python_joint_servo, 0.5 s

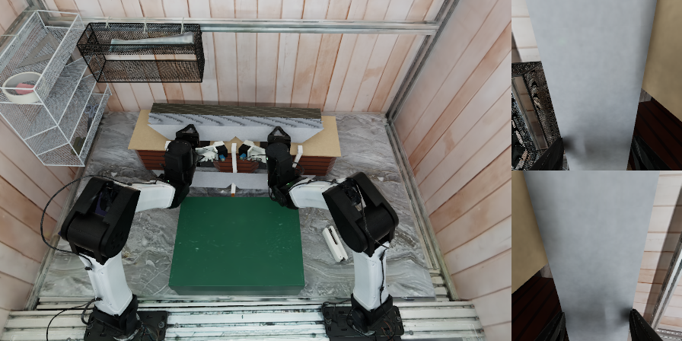R joints 33 115 63 41 35 -83, 505 -103 159, 98 -6 -17, 17 -3 99, 59. L joints -20 110 55 43 -18 87, 515 163 160, 98 -4 -19, -19 3 -98, 59. Camera -123 -11 898, 56 -2 -83, -2 -100 1
right.servo_j([0.573, 2.016, 1.094, 0.716, 0.607, -1.441])
right.gripper.move(0.059)
left.servo_j([-0.357, 1.920, 0.967, 0.747, -0.322, 1.514])
left.gripper.move(0.059)

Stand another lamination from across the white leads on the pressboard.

right.servo_j([0.572, 2.019, 1.074, 0.771, 0.606, -1.476])
right.gripper.move(0.048)
left.servo_j([-0.353, 1.940, 0.977, 0.787, -0.301, 1.519])
left.gripper.move(0.049)
